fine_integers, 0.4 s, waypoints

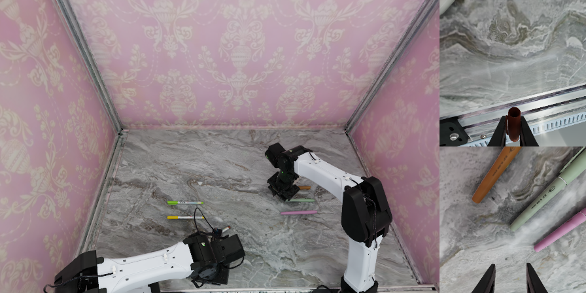R 334 -139 59, -3 -1 -100, -75 -66 3, 31. L 66 107 69, 0 -14 -99, -18 -97 14, 13. Camera -93 111 891, 63 -3 -78, -2 -100 2
33430,-13856,5850,28415,-12893,-380,3065,6569,10691,6906,29869,-2663,140,1316

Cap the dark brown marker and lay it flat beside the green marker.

29816,-6816,7020,31015,-5171,69,3012,10883,18198,7384,25336,-5563,-1687,592
